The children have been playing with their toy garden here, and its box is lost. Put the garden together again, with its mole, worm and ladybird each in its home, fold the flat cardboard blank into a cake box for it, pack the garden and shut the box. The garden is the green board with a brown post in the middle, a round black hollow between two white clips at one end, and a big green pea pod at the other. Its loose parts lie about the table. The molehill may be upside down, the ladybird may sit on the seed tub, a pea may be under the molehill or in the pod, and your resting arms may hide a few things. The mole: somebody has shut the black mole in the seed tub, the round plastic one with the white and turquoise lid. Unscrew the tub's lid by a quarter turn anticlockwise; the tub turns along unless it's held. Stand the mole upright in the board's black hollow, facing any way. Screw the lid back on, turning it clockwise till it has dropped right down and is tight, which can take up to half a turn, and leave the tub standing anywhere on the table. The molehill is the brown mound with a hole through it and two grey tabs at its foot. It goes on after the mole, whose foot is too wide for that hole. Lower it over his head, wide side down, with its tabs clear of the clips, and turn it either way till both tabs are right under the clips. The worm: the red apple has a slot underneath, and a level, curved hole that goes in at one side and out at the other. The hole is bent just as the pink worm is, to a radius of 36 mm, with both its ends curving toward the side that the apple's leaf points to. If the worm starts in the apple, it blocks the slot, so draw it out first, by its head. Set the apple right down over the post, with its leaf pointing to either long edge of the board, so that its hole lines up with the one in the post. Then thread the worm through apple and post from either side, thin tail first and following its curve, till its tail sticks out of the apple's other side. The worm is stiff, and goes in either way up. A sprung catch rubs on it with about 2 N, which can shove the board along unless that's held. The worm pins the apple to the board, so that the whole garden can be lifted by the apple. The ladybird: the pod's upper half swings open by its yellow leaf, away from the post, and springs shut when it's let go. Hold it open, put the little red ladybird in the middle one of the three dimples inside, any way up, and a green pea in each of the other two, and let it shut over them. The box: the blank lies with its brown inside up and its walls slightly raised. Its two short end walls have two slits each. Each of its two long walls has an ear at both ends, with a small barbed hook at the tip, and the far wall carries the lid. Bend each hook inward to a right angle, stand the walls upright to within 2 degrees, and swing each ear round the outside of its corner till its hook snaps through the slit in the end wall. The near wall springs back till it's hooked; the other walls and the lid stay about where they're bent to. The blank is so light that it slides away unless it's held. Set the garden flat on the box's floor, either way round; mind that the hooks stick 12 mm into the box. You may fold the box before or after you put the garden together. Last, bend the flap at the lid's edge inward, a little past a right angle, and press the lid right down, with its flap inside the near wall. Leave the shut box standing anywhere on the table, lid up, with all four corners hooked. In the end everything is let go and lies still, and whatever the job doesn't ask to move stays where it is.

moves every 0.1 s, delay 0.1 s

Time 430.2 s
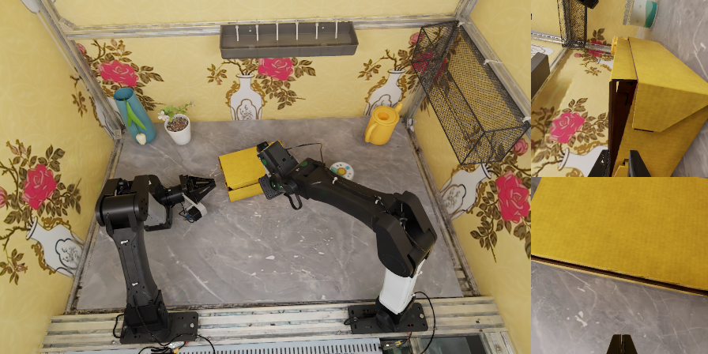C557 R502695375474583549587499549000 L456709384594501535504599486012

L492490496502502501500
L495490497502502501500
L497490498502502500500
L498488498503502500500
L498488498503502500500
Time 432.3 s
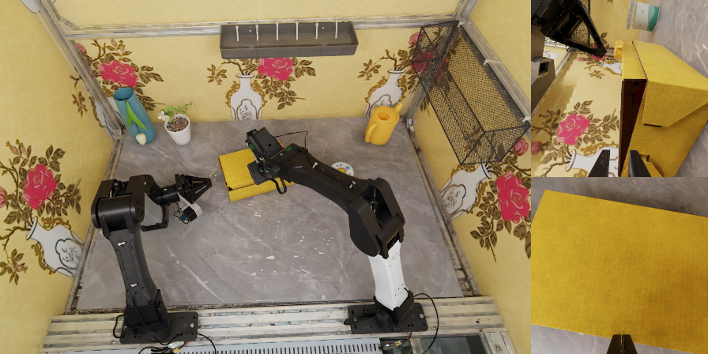C557 R495698388476583550589499546000 L454706383594500533504599489012

R498516508
R500516507
R501513505
R502517504
R501516504
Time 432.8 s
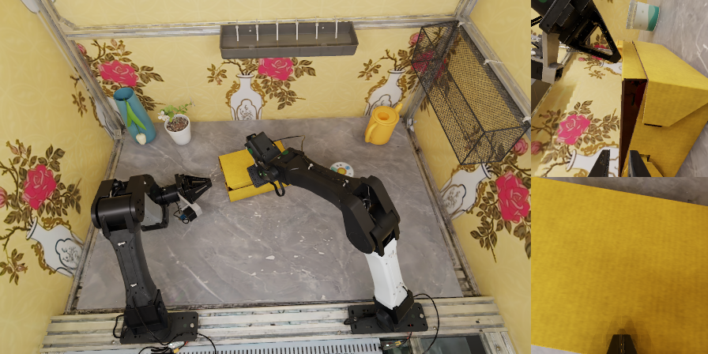C557 R494704389476584549589498546000 L454706383594500533504599489012

R501516504
R503516503
R504518501
R504521501
R505523500497499498500
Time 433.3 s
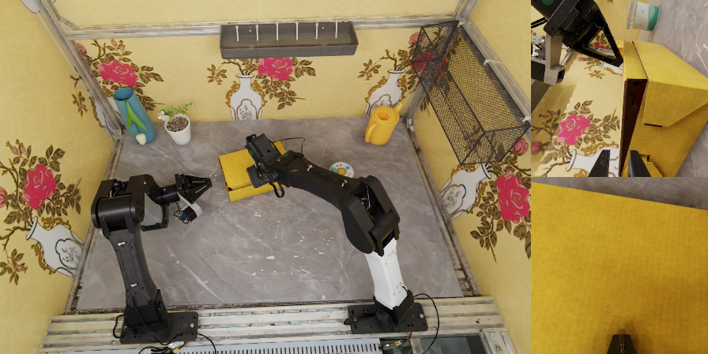C557 R493705390474582551589499546000 L454706383594500533504599489012

R505525499497499498500
R506524499497499498500
R507522498496499498500
R507521498496499497500
R507520498496499497500
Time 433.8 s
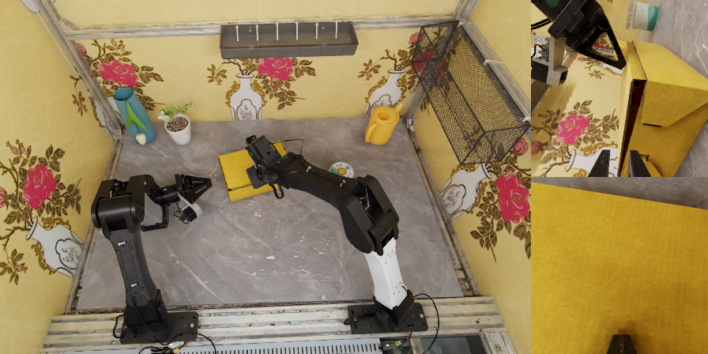C557 R492706391473581552589500546000 L454707383594500533504599489012

R507520498496499497500
R507520498496499497500
R507518497496499498500
R507514497497500498500
R507510497497500498500
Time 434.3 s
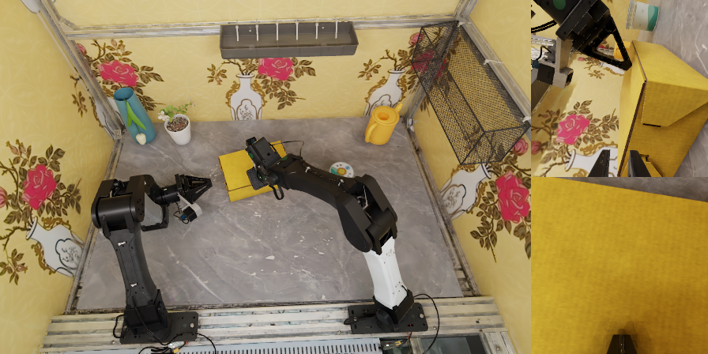C557 R492708391473581551588500547000 L454707383594500533504599488012

R507510496497500497500
R507510496497500497500
R507510496497500497500
R507510496497501497500
R507510495496501497500
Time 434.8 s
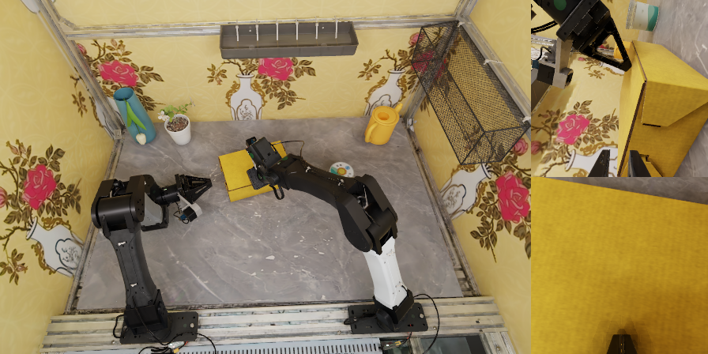C557 R492708391473581552588500547000 L454707383594500533504599488012

R507510495496501497500
R507510496497501497500
R507510496497501497500
R507510496497501497500
R506496495497501497500 L494494498500494500540
R507482496497501497500 L487489497500487500540
R509469488497501498540 L484485495500484501528
R509458480498501499540 L482477498503483501509
R505450476500500501540 L483474502505484502505
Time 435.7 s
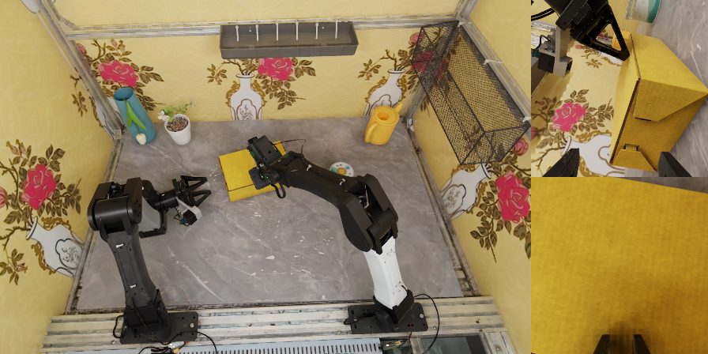C557 R496708390477585548589498546027 L451707380591501542506599484057

R501446468503499503521 L487481502504487501500
R498444466506499506514 L490485501503490501500
R496447468507499507500 L492487501503492501500
R494451478508500508500 L494487500504494501500
R494455486509501508500 L495487500504495501500
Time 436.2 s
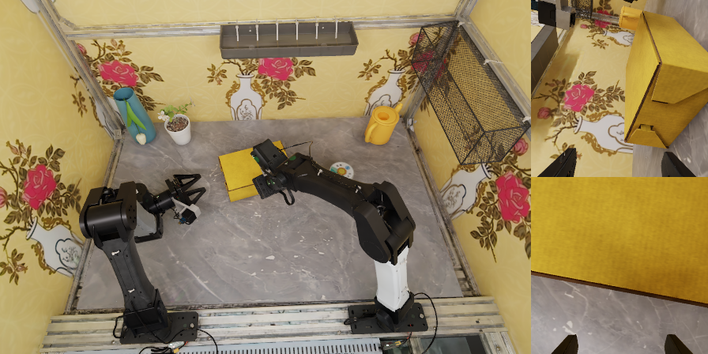C557 R501703378481588543588496548060 L448704381585502553507599486059

R495458488509502508500 L496489499504497501500
R494458490509502508500 L497488499504498501500
R492457492509501508500 L497488499504498501500
R491457494510501508500 L497488499504498501500
R492459495509501508500 L498489499504499501500
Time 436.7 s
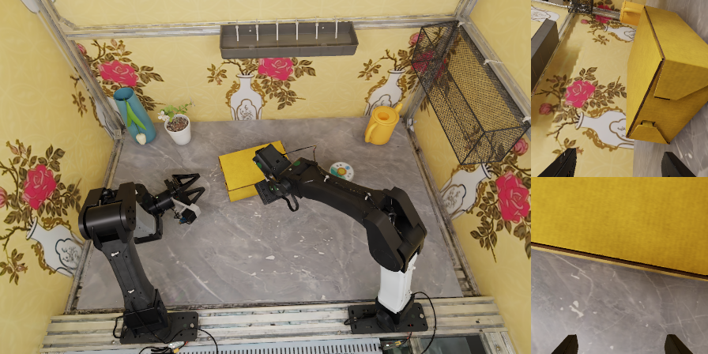C557 R503701372481589542588496547060 L447703381583502555507599486059

R492460494509501508500 L499494499503499501500
R492459495509501508500 L500498499
R492459495509501508500
R491460498509501508500
R491462500509501508500
